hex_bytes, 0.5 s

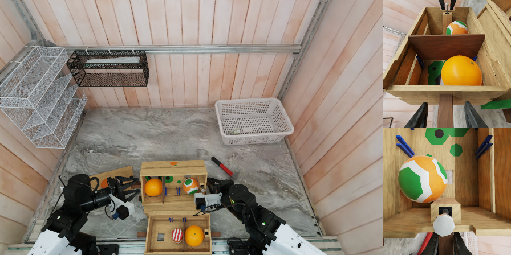R 70 723 328, -54 38 75, 4 -88 47, 16. L -198 699 300, 84 28 46, -3 88 -47, 43. Camera 882, 0 77 63, 100 0 0

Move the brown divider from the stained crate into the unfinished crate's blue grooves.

800800800800800800FFF7F88027FB8027F37E288F
